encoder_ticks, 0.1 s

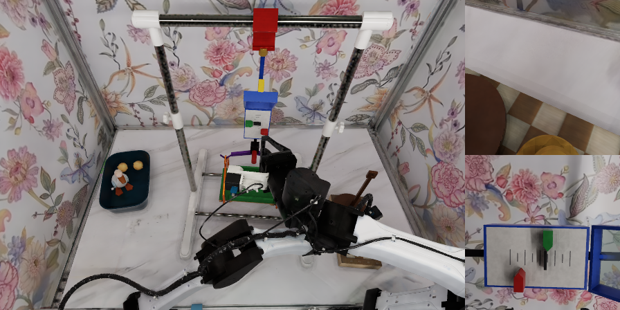R joints 61 75 66 8 47 -90, 295 -20 398, 97 25 -1, 1 1 100, 41. L joints -70 145 113 -2 -1 -1, 232 -334 76, 30 -79 -54, -94 -35 -1, 40. Camera -129 59 887, 64 0 -77, -1 -100 0
2747,2906,2802,2136,2583,1028,41,1252,3693,3339,2031,2041,2038,40

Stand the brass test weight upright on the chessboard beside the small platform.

2747,2906,2802,2136,2583,1028,40,1259,3721,3330,2061,2058,2041,0
